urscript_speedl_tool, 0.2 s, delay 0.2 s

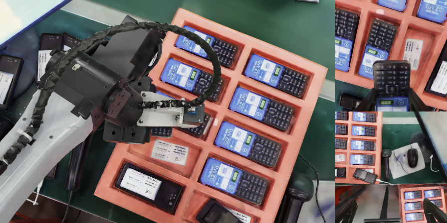R 209 493 -81, 18 88 44, 93 -1 -36, 93. L -36 680 155, 28 96 1, -11 4 -99, 46. Camera 815, 0 97 24, 100 0 0

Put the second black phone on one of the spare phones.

speedl(in_tool([0.000, 0.000, 0.000, 0.00, 0.00, 0.00]), a=5) # right
rq_move(0) # right
speedl(in_tool([-0.064, -0.101, -0.011, 0.14, -0.06, -0.72]), a=5) # left
rq_move(157) # left
